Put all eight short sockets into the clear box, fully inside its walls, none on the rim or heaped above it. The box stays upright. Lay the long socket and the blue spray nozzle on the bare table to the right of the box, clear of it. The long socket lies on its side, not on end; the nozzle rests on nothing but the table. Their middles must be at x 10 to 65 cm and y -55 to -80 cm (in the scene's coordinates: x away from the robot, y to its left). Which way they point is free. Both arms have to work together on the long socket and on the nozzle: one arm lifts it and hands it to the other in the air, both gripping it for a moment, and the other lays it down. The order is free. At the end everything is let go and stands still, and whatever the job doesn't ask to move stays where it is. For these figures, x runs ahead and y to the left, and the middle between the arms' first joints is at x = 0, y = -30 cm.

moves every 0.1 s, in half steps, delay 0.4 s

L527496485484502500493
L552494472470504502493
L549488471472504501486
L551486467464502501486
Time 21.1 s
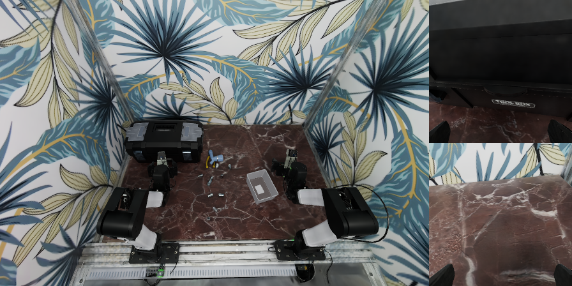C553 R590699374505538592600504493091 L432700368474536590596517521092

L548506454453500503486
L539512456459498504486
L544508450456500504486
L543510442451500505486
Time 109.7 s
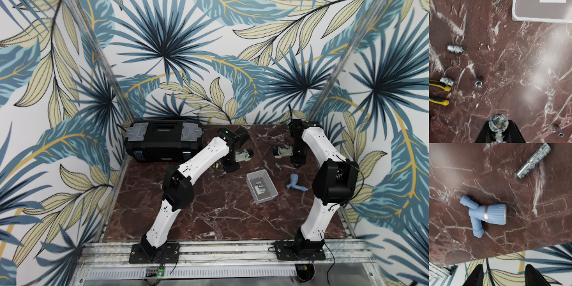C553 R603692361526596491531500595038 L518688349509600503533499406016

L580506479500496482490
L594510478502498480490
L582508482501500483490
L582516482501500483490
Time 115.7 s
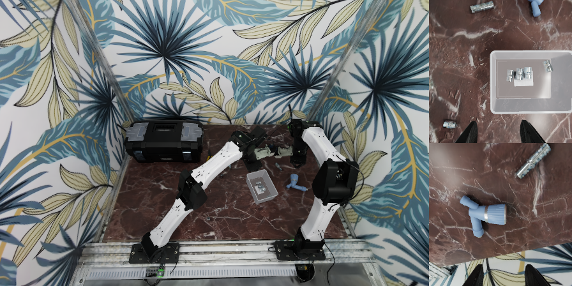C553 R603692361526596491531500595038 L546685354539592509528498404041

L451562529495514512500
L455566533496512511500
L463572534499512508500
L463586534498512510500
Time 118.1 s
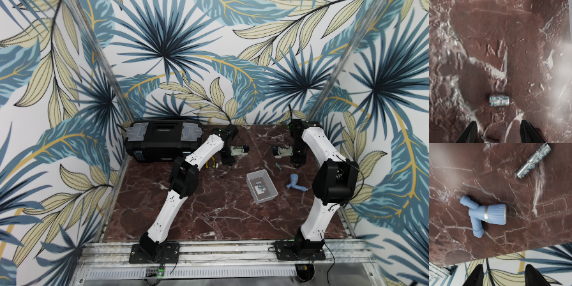C553 R603692361526596491531500595038 L521709374527596504512501401041

L496502498
hold
hold
hold
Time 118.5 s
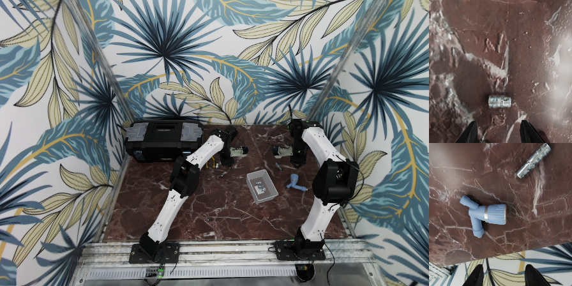C553 R603692361526596491531500595038 L520713374524597502512499401041

hold
hold
hold
hold
hold
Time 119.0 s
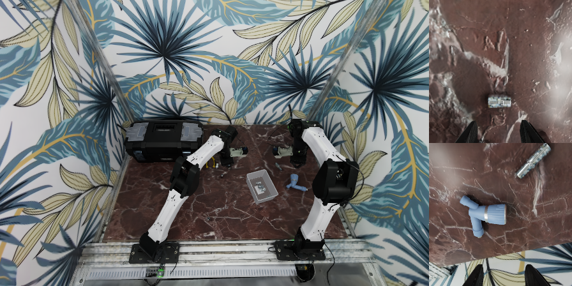C553 R603692361526596491531500595038 L519714374524597502512499401041

L507512502502494499500
L510524502502492499500
L511532504502488499500
L514524507503488497500
L516518510505490496500
L516516510505494496500
L516518507503496497500
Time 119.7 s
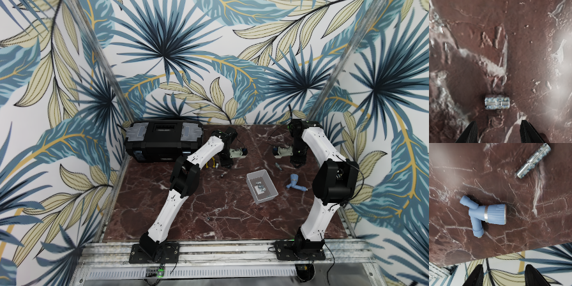C553 R603692361526596491531500595038 L519717373522597501514498401041

L517520504
L515526503
L516530500
L516524500
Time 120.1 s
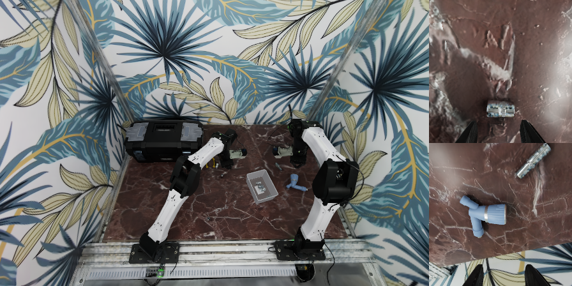C553 R603692361526596491531500595038 L519719374523597503517499401041

L514518498
L514514498
L513514497
L512514495499498498493
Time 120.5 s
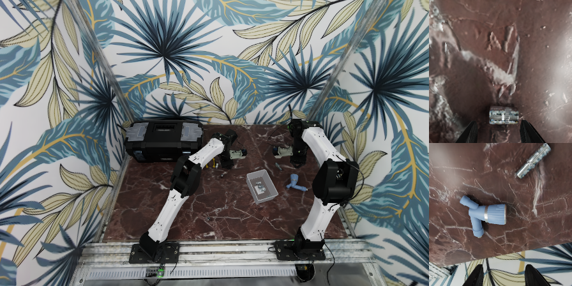C553 R603692361526596491531500595038 L520721375523597503517499401041

L513514497499498498493
L512512495499498498486
L507510496500498500486
L503504497500498500486
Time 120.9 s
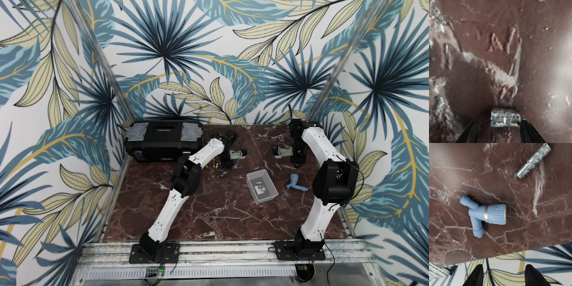C553 R603692361526596491531500595038 L520721375523597503517499402040

L502502499500500500486
L499502498500500500493
L499502498500500500493
L497502497500500500493
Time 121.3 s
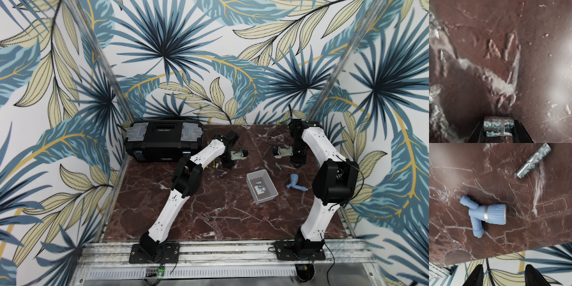C553 R603692361526596491531500595038 L521722375524597504518499402026

hold
hold
hold
hold
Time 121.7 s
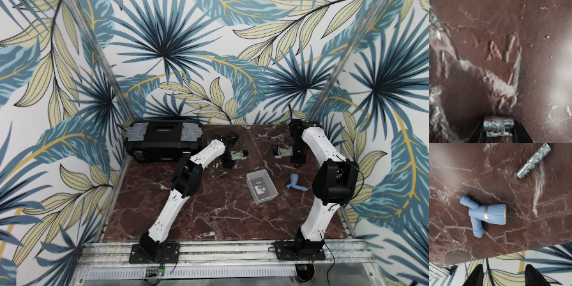C553 R603692361526596491531500595038 L522722375524597504519500402025

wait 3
L503454495502500499490
L508408491504500499490
L525366484512500495490
L543328482519500492490
L535352489519500489490
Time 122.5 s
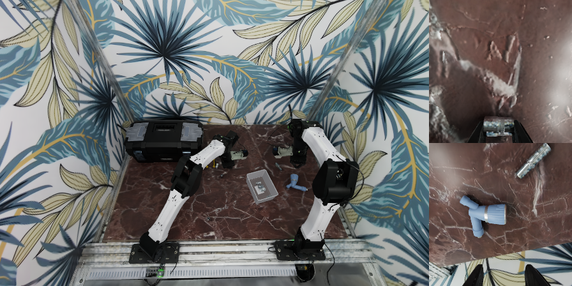C553 R603692361526596491531500595038 L522722375524597505519500402025

L550354478522498486490
L561364467524496488490
L575386462524494488490
L588402459525496486490
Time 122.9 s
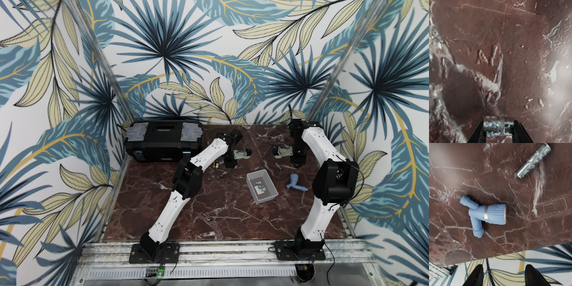C553 R603692361526596491531500595038 L527711371524597506517502401025

L584416463524494485490
L556422489521492485490
L557424496524490482490
L566426497526492481490
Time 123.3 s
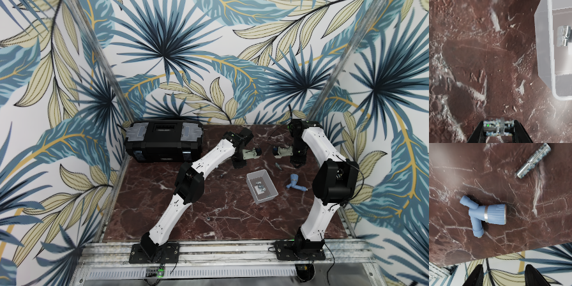C553 R603692361526596491531500595038 L537702362525596511515507401025

L580430489527492479490
L570432490523494481490
L572456492523494481490
L566486497521492482490
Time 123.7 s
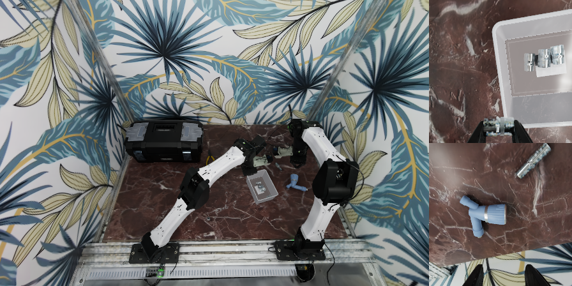C553 R603692361526596491531500595038 L545702356525596514516510402025

L564506498523492483490
L552512506523494483490
L549502514524494479490
L538490526525494476490
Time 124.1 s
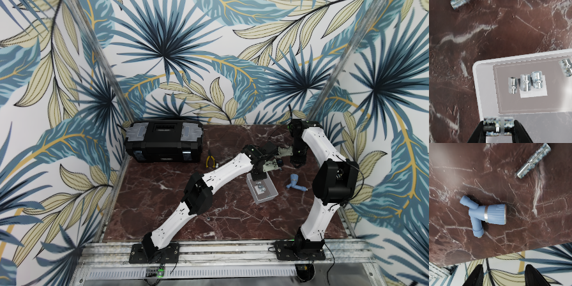C553 R603692361526596491531500595038 L555699350529594520516516403025

L535464535523494475490
L540440537524496472490
L536444533522496473490
L529450528519496479490
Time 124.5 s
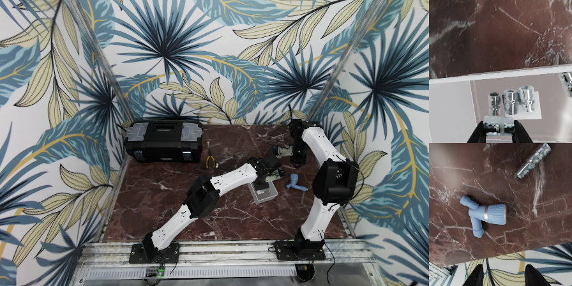C553 R603692361526596491531500595038 L558716345525594523516519403025

L525456523516496481490
L524458522515498484490
L521464519514498486490
L520464517512498487490
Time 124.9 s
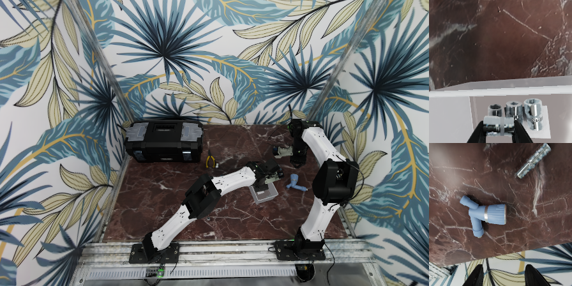C553 R603692361526596491531500595038 L560717347529591528518523404025

L520464517512498487490
L517464517511498488490
L513464515509498489490
L510464515508498491490
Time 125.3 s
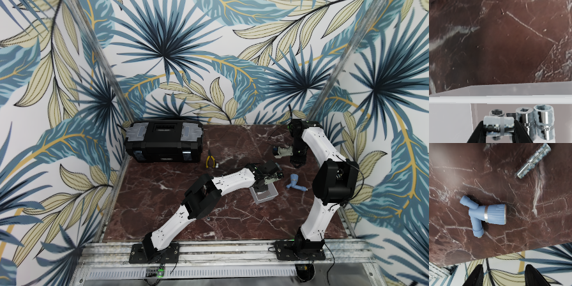C553 R603692361526596491531500595038 L561718348531590530519525405025

L510464515508498491514
L507464515506498492512
L507462515506498492509
L510458515508498491500
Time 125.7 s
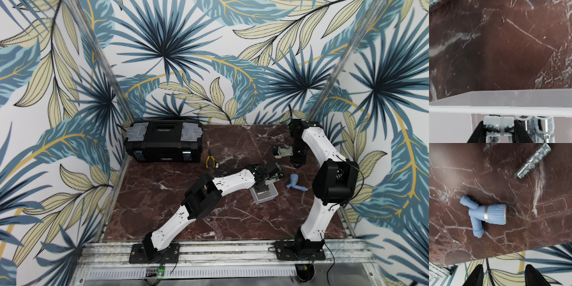C553 R603692361526596491531500595038 L562718348533589532520527406025

L510460515508498491500
L510460515506498492500
L510464512506498492500
L511476509505500493500
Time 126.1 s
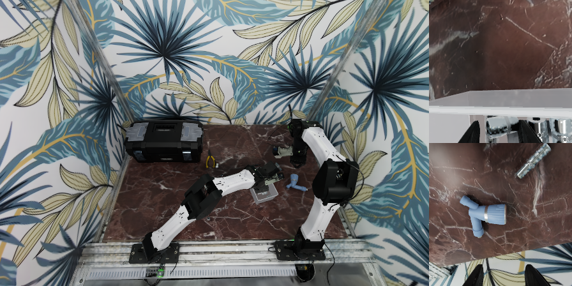C553 R603692361526596491531500595038 L562719348533589532520527406037

L507486505
L504496505
hold
hold
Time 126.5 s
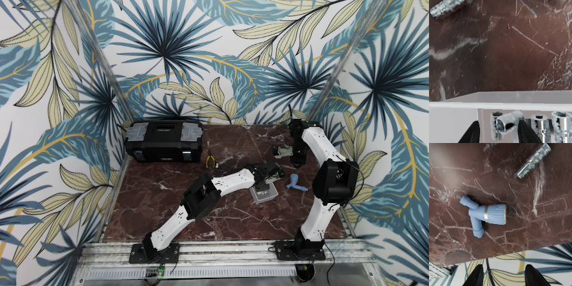C553 R603692361526596491531500595038 L562715349535587534521529406037

hold
hold
L500458497
L500414497
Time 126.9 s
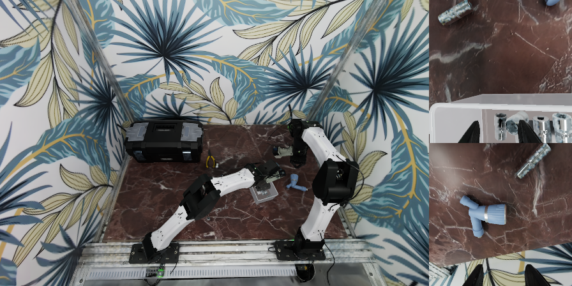C553 R603692361526596491531500595038 L563714350536586535521529407037

L480386498491498508500
L455384496481496518500
L418438491474496528500
L386518489464496538500
L394600477461498547500
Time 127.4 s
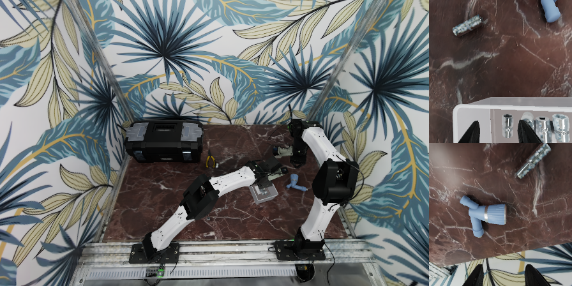C553 R603692361526596491531500595038 L565705351539585537522530407037

L398594476461500541500
L407568480468502533500
L401558482468502530500
L393538489471500525500
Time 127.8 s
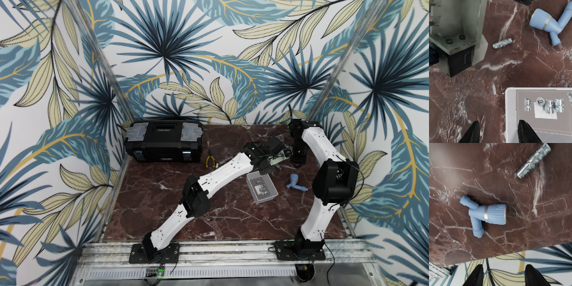C553 R603692361526596491531500595038 L559683355538585537526529408037

L393528494474500522500
L397532493473500521500
L404542489473502521500
L410564484471502522500
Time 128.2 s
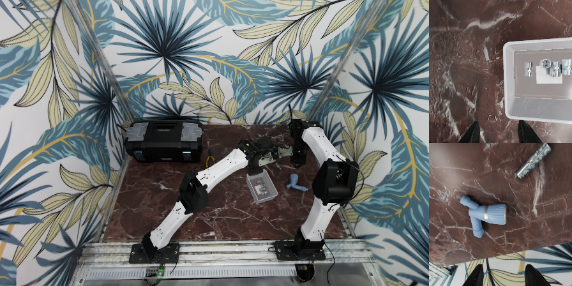C553 R603692361526596491531500595038 L545692356523594526525520405037

L414574482470502523500
L422570482473502521500
L443552480476504515500
L451550479478504514500
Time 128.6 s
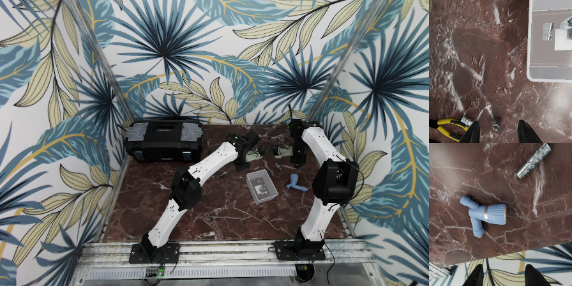C553 R603692361526596491531500595038 L530694359515597519527514405037

L458546478479504513500
L458552475478502514500
L459550477479502513500
L462548477479502513500
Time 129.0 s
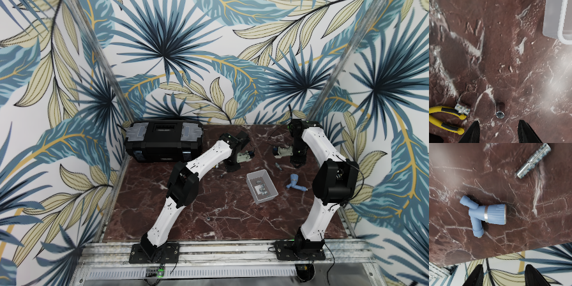C553 R603692361526596491531500595038 L520702361508599511528509404037

L465550474479502513500
L469546476481502511500
L470550473479502513500
L470550473479502513500
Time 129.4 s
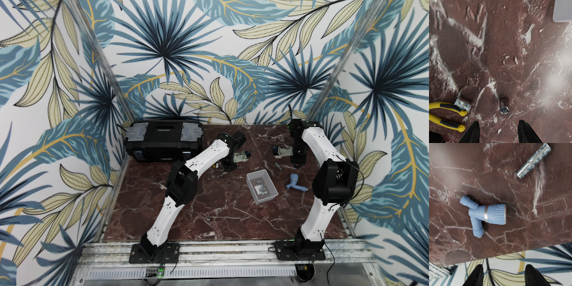C553 R603692361526596491531500595038 L516704361505599509528507404037

L470552473479502513500
L473552471479502513500
L475550471479502513500
L480548470481502511500
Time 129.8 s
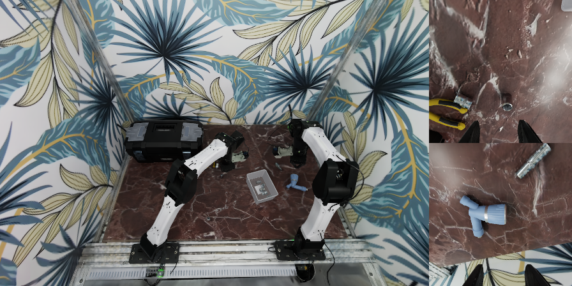C553 R603692361526596491531500595038 L514705362504600508528506404037

L481546472481502511500
L481546472481502511500
L481546472481502511500
L484542475482502510500
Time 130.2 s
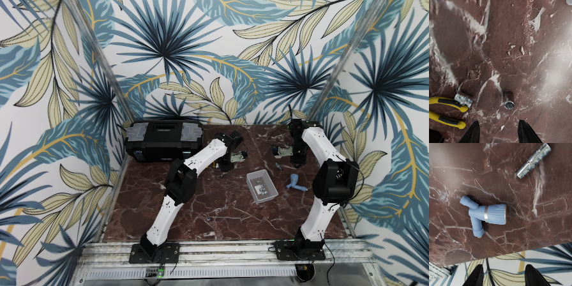C553 R603692361526596491531500595038 L512706362503600507528506404037

L486532478485502507500
L491514487493502504500
L496500493
L502496499
L501494502
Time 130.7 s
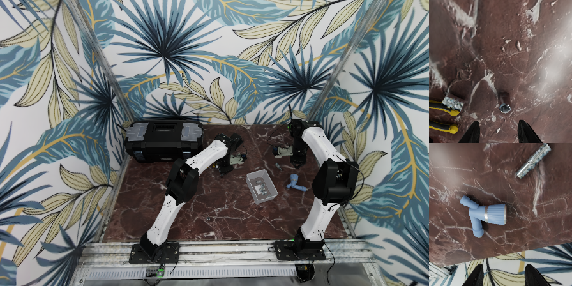C553 R603692361526596491531500595038 L511711360500600502528502404037

L503492503
L503492503
L503492503
L503492503
